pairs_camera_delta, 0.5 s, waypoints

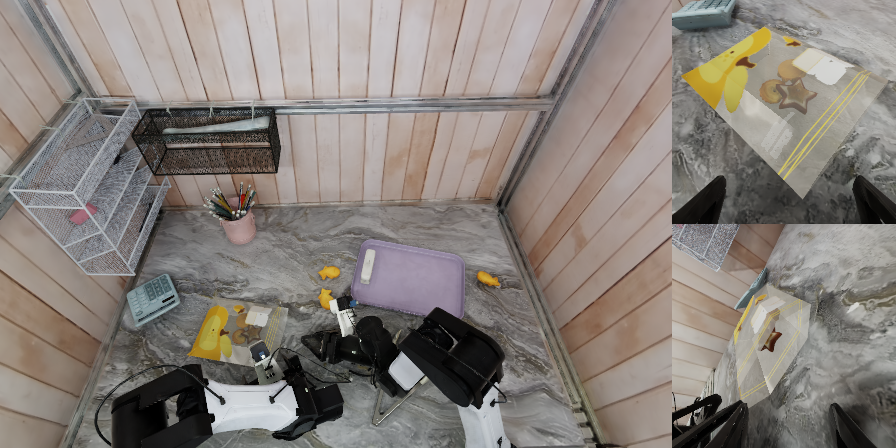R -57 279 876, -88 -7 46, 45 15 88, 57. L -163 332 824, -45 -19 87, 85 -38 36, 93. Camera 894, -2 -64 -77

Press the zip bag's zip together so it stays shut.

R: position x=+3 y=-3 z=-26 rotation rx=-18.4 ry=+1.0 rz=+17.4 grip=+1 | L: position x=+0 y=-63 z=-10 rotation rx=-9.3 ry=+10.0 rz=-0.5 grip=-20
